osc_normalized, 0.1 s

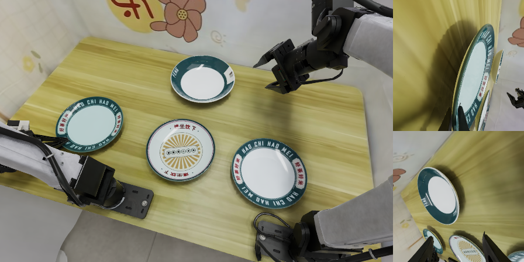R 359 -73 144, 29 52 -80, -41 -69 -60, 58. L 91 414 27, 76 -39 -52, 45 -27 85, 6. Camera -79 -13 551, 49 14 -86, 26 -97 0

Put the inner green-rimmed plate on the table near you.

[0.000, 0.000, 0.000, 0.000, 0.000, 0.000, -0.26, 0.001, -0.008, -0.003, -0.004, 0.002, -0.004, 1.00]
